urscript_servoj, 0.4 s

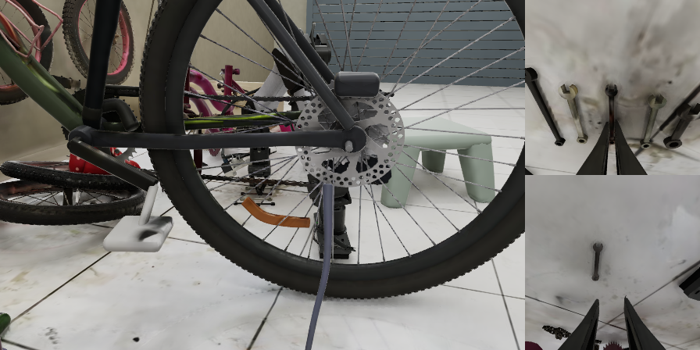R joints -78 90 56 -58 -2 80, 58 -550 65, 3 5 -100, -38 93 3, 30. L joints -58 113 72 -49 0 -59, 183 20 13, 0 1 -100, 3 -100 -1, 6. Camera 118 1237 470, 4 -95 -32, -100 -5 0
servoj([-1.3644, 1.5684, 0.9711, -1.0182, -0.0305, 1.3981]) # right
rq_move(171) # right
servoj([-1.0126, 1.9767, 1.2488, -0.8608, 0.0003, -1.0328]) # left
rq_move(239) # left

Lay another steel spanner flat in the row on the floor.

servoj([-1.4316, 1.6842, 0.9773, -0.8838, -0.0010, 1.5093]) # right
servoj([-1.0261, 1.9920, 1.2439, -0.8517, 0.0142, -1.0257]) # left
rq_move(255) # left
